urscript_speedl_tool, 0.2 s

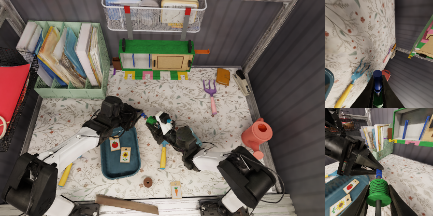R -4 762 329, -75 16 65, 66 9 74, 37. L -59 767 372, 62 58 53, 31 -80 51, 16. Camera 908, 5 89 46, 100 -5 0

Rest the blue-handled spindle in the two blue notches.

speedl(in_tool([0.001, -0.002, 0.026, 0.00, 0.00, 0.00]), a=5) # right
rq_move(255) # right
speedl(in_tool([0.001, -0.002, 0.002, 0.00, 0.00, 0.00]), a=5) # left
rq_move(255) # left
